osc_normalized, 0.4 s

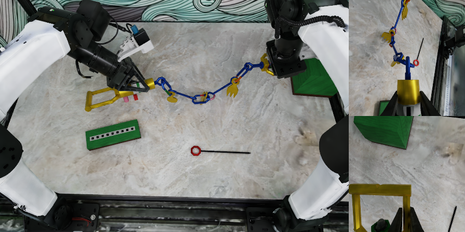R 377 -299 182, 14 -30 -94, -98 -17 -9, 9. L 318 79 203, -13 -73 -67, -82 -30 49, 28. Camera -2 -18 698, 42 3 -91, 2 -100 -2

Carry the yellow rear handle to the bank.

[0.109, -0.311, 0.008, -0.038, -0.003, -0.044, 1.00, 0.002, -0.181, -0.052, -0.059, 0.158, -0.022, 1.00]
